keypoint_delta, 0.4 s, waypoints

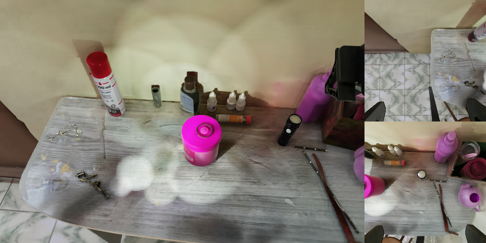R 257 291 257, 1 89 45, 100 2 -7, 92. L -448 278 304, 2 87 49, 100 1 -7, 92. Camera 595, -3 82 57, 100 4 0

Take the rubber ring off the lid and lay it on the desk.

R475520510522504485459502505
